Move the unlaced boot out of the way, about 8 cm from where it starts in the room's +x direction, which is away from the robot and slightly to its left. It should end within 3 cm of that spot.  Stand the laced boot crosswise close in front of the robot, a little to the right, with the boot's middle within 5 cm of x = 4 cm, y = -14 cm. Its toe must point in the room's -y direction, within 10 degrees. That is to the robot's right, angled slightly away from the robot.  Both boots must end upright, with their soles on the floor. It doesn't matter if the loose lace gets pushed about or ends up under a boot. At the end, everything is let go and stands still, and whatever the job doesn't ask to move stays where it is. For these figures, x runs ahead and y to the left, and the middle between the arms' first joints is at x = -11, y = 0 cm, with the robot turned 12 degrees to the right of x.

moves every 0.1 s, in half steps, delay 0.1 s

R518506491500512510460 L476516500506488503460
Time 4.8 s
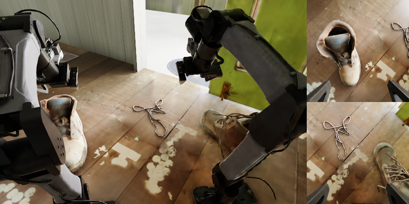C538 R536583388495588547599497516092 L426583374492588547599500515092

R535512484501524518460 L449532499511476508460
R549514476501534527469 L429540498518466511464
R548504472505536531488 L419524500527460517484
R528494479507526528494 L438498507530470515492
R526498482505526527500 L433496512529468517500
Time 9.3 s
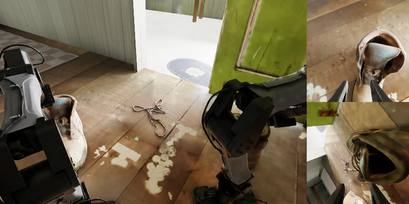C538 R589601366484576563513565425042 L402599374460574554584506554037

R499518504500498500500 L492514511
R497536508 L482530521
R496550520501496496500 L471546536
R503544529504494491500 L466552545
R511530532507496485500 L469548547
R516522533507500485500 L472538544
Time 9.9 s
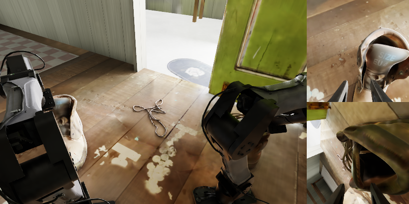C538 R585610368477576561512564424042 L398607377460575552583506555037

R514520533507502485500 L477528541
R512516533504502487500 L479526537
R515512529504504487500 L482528531
R518508524504504487500 L485526526
R517508519502504488500 L488524522
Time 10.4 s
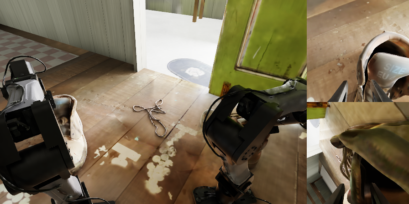C538 R584615372477575562512565425042 L395611382459574554583506555037

R513508519502502488500 L488524522
R511510518502502490500 L490526523
R509514518500502490500 L490528521
R510512514500502490500 L491526519
R508508510500502490500 L493520515
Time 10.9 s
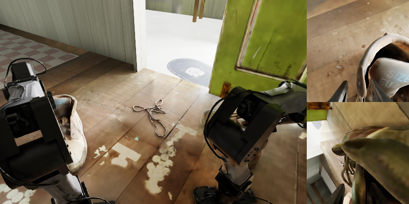C538 R585616375479574563513567427042 L394613384459573554583506555037

R509506504497502491500 L496516513
R508506501497502491500 L496516511
R506506501497502491500 L496516509
R506506501497502493500 L498516510
R506506499495502493500 L499514508
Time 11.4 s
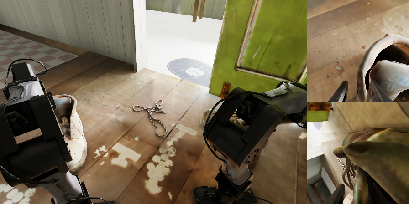C538 R585616376480574564514567427042 L393613385459573554583506555037

R506506499497502495500 L501508506
R504504499 L501502504
R505502497
R502502498
hold
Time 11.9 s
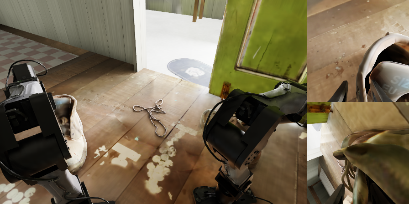C538 R586617376482575563514566426042 L393615385459574553584507555037

hold
hold
hold
R500500498506498501460 L502500502500502498463
R498500498513498504460 L504500503500502498463
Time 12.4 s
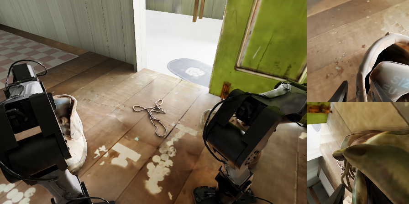C538 R586617376482576563514565426031 L393615385460574554584506554026

R500494502514498502480 L502498500500500500486
R500494502510500502481 L504496501500500500489
R502480502506500501481 L502482498500500500489
R500464500 L500466498500498500489
R502446502 L500448498
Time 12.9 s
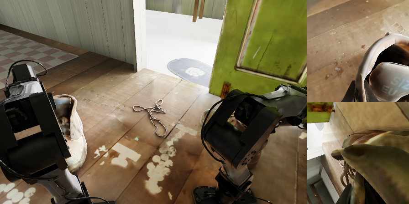C538 R586617376481573566515568429020 L393615386460574554584506554012

R502428502 L500430498
R502434502 L501432496
R501444508509500504490 L500438498506498503490
R501452514516500503490 L497442504511498506490
R503452519518500503490 L495442507513498506490
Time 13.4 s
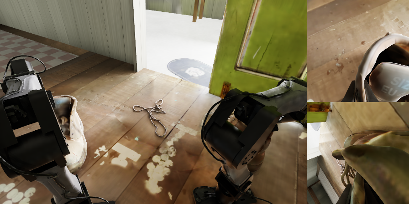C538 R585614373482576562515564425019 L394613384463579549585507553012

R505452519518500501490 L492444509513498506490
R505452519518500501490 L494444509513498506490
R502454521518498501490 L494448511515498507490
R502462523518498501490 L494458509513498506490
R502468523518496501490 L497470506509498506490
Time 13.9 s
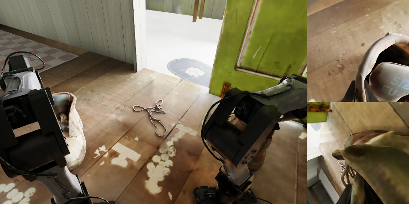C538 R586612373482577562514564424019 L394610385462578551585507553012

R498476520518496503490 L497474504509498504490
R497480518516496503490 L498476502509498504490
R495484515512496502490 L498480502508498503490
R498488512510498500490 L499484504508498503490
R501492508507498497490 L497492506
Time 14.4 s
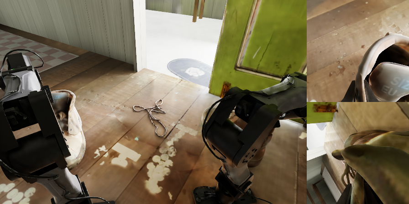C538 R585609374480573565513568428019 L394607385461576552584507553012

R501496506 L495496505
R501498504 L495498503
hold
hold
hold
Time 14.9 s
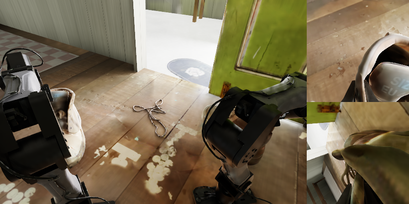C538 R586609375481572567513570429019 L393606386460574554584506554012

hold
L500504498
L500504498
L500504498
L500504498
L500504498
L500504498
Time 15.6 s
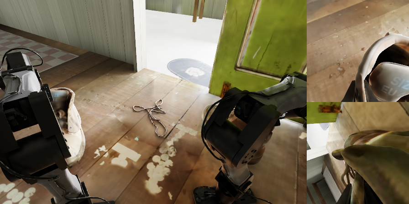C538 R586608375481572567514570430019 L393606386460574554584506554012

R500504498 L498504498
L498504498
R487504506500504502490 L494504513
R475504516500506502490 L491504529
R459506525498510502490 L484504546
R454508528496516501490 L476504565
R455512535496524501490 L474502579
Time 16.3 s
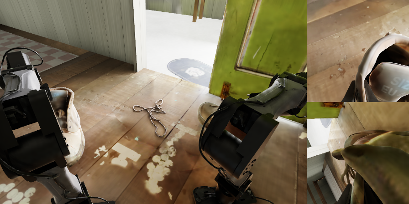C538 R577607379479570568515571431019 L391606388459575553583506555012

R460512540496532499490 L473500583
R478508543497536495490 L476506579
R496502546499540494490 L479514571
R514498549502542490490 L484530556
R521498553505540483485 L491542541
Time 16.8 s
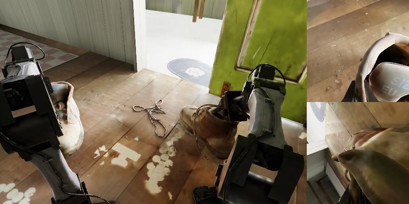C538 R562608383478571567508570429008 L387607400459574554583506555012

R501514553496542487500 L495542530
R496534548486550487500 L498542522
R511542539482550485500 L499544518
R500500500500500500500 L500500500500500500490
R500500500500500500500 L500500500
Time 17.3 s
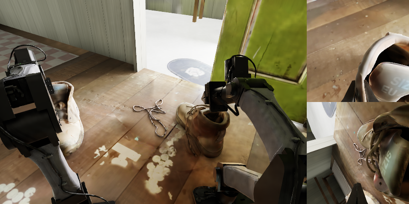C538 R548603391476566572505574433000 L386609402458572555583506555012

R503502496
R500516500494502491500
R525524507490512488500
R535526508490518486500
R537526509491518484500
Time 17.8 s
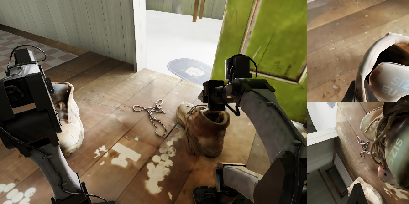C538 R544600390467561572506577437000 L386609402458572555583506555012

R539526509491520484500
R537526509491518484500
R544508492487518481540 L501510506
R549492476485516481540 L502518511496502497490
R553486455481514478526 L502524511494502497490
R553498442478510478500 L502530511494502497490
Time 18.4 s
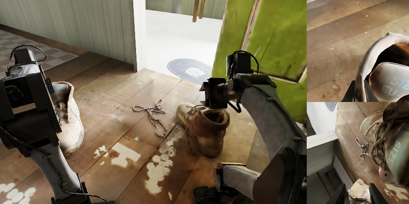C538 R548596390472564572505576435040 L386609402458572555583506555012

R548514435473508479500 L502534513494502497490
R541520438475506481500 L502536513492502497490
R532522447478504484500 L504534513494502497490
R527520452480502484500 L504534511494502497490
R522518457484502487500 L504530511
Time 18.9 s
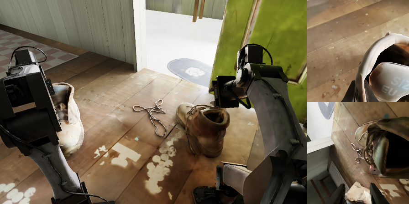C538 R553596384478571567507570429041 L386610403459573554583506555012

R521514459486502487500 L502530511
R521514461486502489500 L502532511
R519512461488502490500 L502534511
R517512462488500490500 L502536511
R513514464487500492500 L502536511
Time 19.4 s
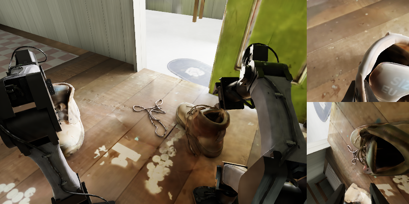C538 R556596380481574564509566426041 L386611403459573554583506555012

R510512469489500492500 L502536511
R508512475491500494500 L505536509
R506512477491500494500 L503536509
R508512479493500495500 L505534507
R505510481493500495500 L504524503
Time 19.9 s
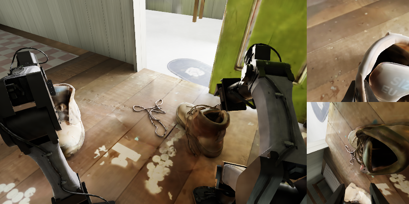C538 R557596378481575563510565425041 L386613404459574554583506555012

R507512481493502495500 L502510500
R505510483493502495500
R506508489495502495500
R507506493497502495500
R507504497
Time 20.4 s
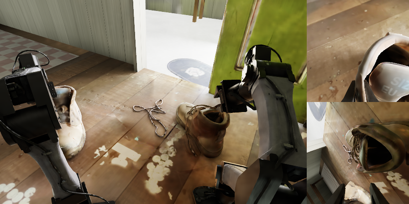C538 R556597376481577561511563423041 L386615404460574553584506555012

R508502499
R506502501
R504502501
hold
hold
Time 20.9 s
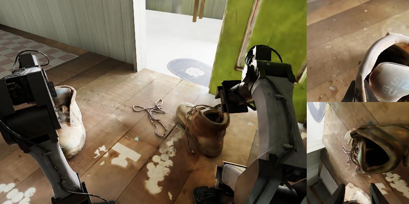C538 R557597376483578561512563423041 L386615404460574553584506555012

hold
R502522511502500500500 L500500498500500500530
R505544519504500499500 L500502498500500500530
R502566537 L508490487498502500522
R500572555509500497500 L521486471494504497500
R500546555511502498500 L522484467492504497500
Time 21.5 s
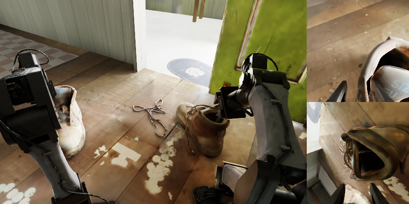C538 R557606377483579559512561422041 L385613405458572555583506556040

R498534557513502498500 L531470453492504497500
R498524557513504498500 L538470444489504496500
R495532552508504499500 L541474438485504493500
R494532546506504501500 L539482440483502493500
R497526540504504503500 L534492445483502491500
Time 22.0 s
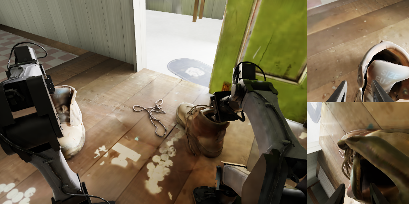C538 R556612383484577562514564424041 L388604402457569558583505555040

R498518534506504503500 L531498449483502491500
R497516528 L527500452483502493500
R494516521 L526498456483502493500
R495518519 L525498460485502493500
R495518519 L523498459485502493500
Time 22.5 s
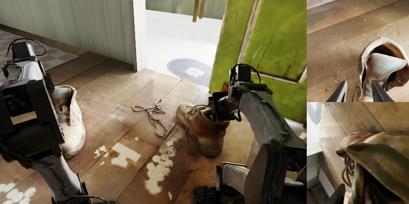C538 R556615387485576563513565425041 L391600398457570558583505555040

R495518519 L523500459485502495500
R493518517 L521500461485502495500
R493516515 L521504463487502496500
R496514511 L518508467487502496500
R496514509 L516510468485502495500
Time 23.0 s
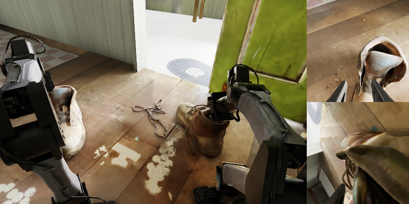C538 R556616388485576563513565425041 L392598396458570558583505555040

R496512509 L515514470485502495500
R496512509 L515514470485502493500
R495510507 L513514470485502495500
R497506506 L513512474487502496500
R499500504 L510510477489502496500
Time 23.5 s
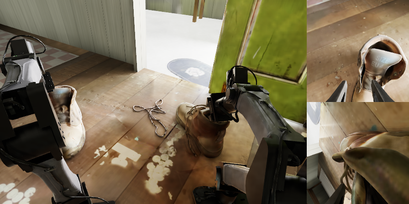C538 R556617389484576563512565425041 L393598395458571556583505555040

L507510483491502496500
L504510489492502499500
L503506494
L500504498
hold
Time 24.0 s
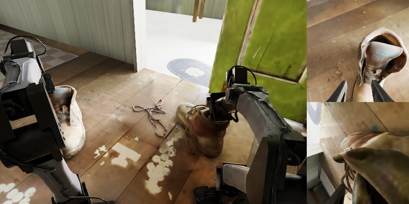C538 R556617390484576564512565425041 L394600392460575553584506554040

hold
hold
R498500498506500501460
R498502498514500502460
R498498500514500502482
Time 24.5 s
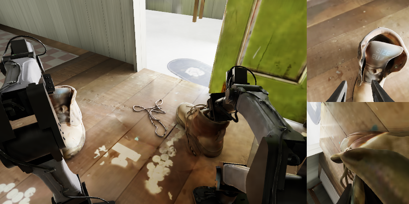C538 R556617390484575564512566426019 L394600392460575553584506554040

R498498498508500501483
R498482502504498501483
R498468502
R498448502
R498430502
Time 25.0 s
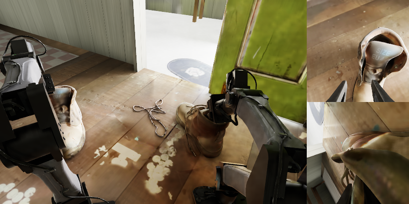C538 R556617389484573566511568427018 L394600392460575553584506554040

R498432502506498501490
R497440506510498500490
R498444512516496501490
R497446516518496501490
R497446516518498501490
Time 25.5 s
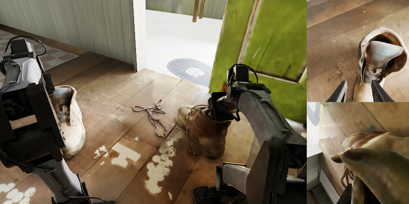C538 R556615388485577562511564424018 L394600392460575553584506554040

R497446516518496501490
R497448518518496501490
R496452520520496502490
R496456522520496502490
R496464520518496501490
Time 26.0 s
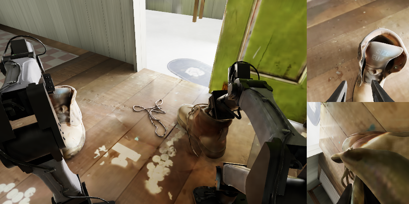C538 R556613387485577562510564424018 L394599392460575553584506554040

R495472517516496501490
R497476516514498500490
R500480514512498500490
R500486512508500499490
R501492508
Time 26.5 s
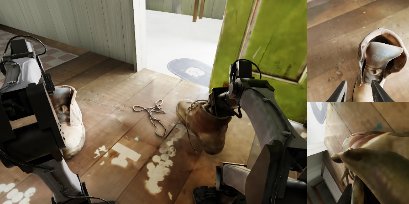C538 R555610389483573566511568428018 L394599392460574553584506554040

R501496504
hold
hold
hold
R490500512500512500490
R477500524500522500490
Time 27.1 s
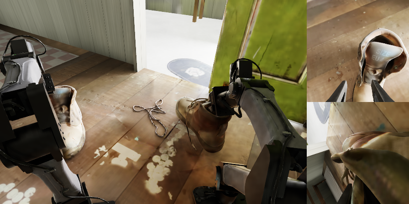C538 R555609389483572567511569429018 L394599392460574553584506554040

R466500541500538500490
R468502553500550500490
R496506546498550498490
R512512547501554496490
R521512542503554492490
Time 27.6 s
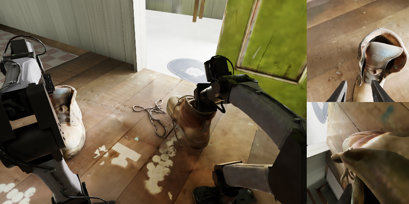C538 R543609395488573567501568427018 L394599392460574553584506554040

R517514542504550489490
R514520533504536491490
R522520522504530491490
R531522518504524489490
R530528513502522488490
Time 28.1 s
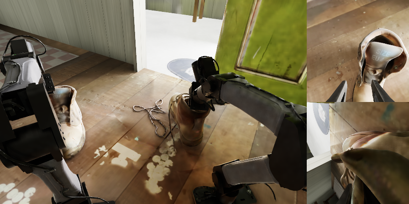C538 R541611400496572569491568428018 L394599392460574553584506554040

R527534509498518487490
R528544503497516485490
R529552497495516485490
R529558495493516484490
R529552495493514484490
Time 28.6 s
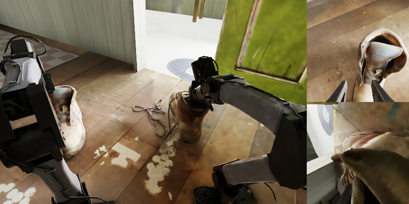C538 R541611402497570571489570430018 L394599392460574553584506554040

R529544495493514484490
R529538497495514485490
R529536497495514485490
R529538497495514485490
R529538497495514485490
